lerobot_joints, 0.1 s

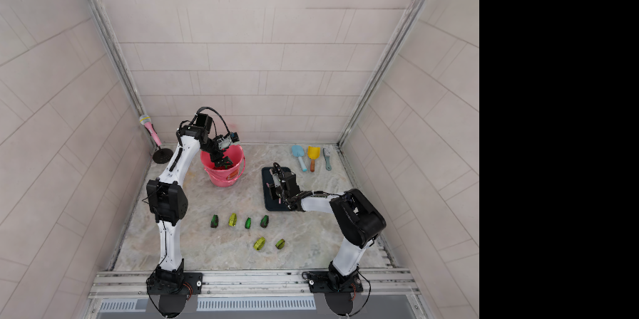R joints 27 104 48 16 4 4, 411 -112 50, 72 27 -64, -36 93 -1, 27. L joints -12 120 125 -67 33 60, 459 107 231, 25 -61 -75, 97 21 15, 86. Camera -127 66 892, 65 -1 -76, -1 -100 0
{"right_j1.pos": 27.1, "right_j2.pos": 103.5, "right_j3.pos": 48.0, "right_j4.pos": 15.5, "right_j5.pos": 4.5, "right_j6.pos": 3.9, "right_grip.pos": 29, "left_j1.pos": -12.1, "left_j2.pos": 120.2, "left_j3.pos": 124.5, "left_j4.pos": -67.5, "left_j5.pos": 33.0, "left_j6.pos": 59.8, "left_grip.pos": 92}

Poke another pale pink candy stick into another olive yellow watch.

{"right_j1.pos": 26.3, "right_j2.pos": 108.3, "right_j3.pos": 47.7, "right_j4.pos": 20.2, "right_j5.pos": 1.2, "right_j6.pos": 2.0, "right_grip.pos": 29, "left_j1.pos": -16.5, "left_j2.pos": 112.0, "left_j3.pos": 115.3, "left_j4.pos": -75.6, "left_j5.pos": 39.5, "left_j6.pos": 73.5, "left_grip.pos": 93}
